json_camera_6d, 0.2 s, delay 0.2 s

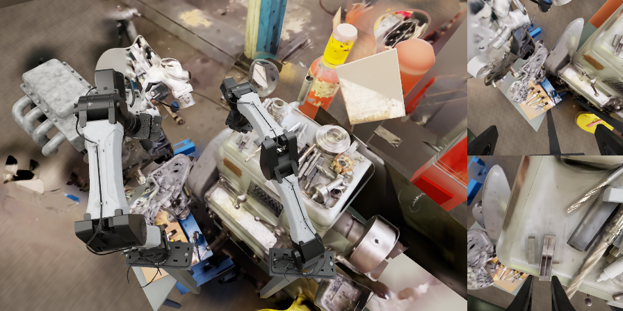R 36 -96 1067, 10 37 92, 92 31 -23, 19. L -261 -71 787, 3 9 100, 100 7 -4, 95. Camera 952, 1 -52 -85
{"right": {"position": [0.036, -0.096, 1.067], "rotation": [0.366, -0.878, 0.310, 0.925, 0.306, -0.225], "gripper": 0.019}, "left": {"position": [-0.261, -0.071, 0.787], "rotation": [0.072, -0.994, 0.087, 0.997, 0.069, -0.038], "gripper": 0.095}}

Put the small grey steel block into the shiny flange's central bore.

{"right": {"position": [0.026, -0.091, 1.084], "rotation": [0.384, -0.860, 0.336, 0.915, 0.304, -0.267], "gripper": 0.019}, "left": {"position": [-0.261, -0.071, 0.787], "rotation": [0.072, -0.994, 0.087, 0.997, 0.069, -0.038], "gripper": 0.095}}
